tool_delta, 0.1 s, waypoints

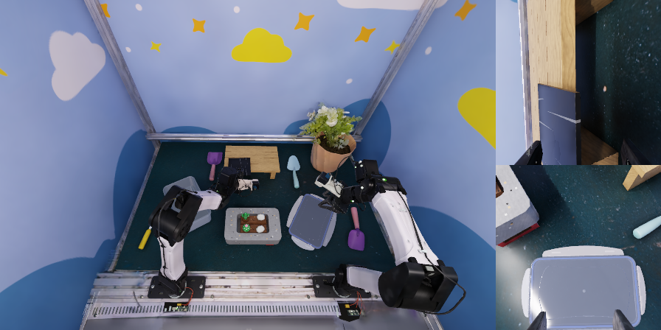R 305 676 382, -48 82 30, 52 0 86, 47. L -13 795 577, 35 47 81, -1 86 -50, 59. Camera 880, 2 78 63, 100 -2 0

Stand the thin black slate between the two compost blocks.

R499499501501500499501 L503491508503502499501
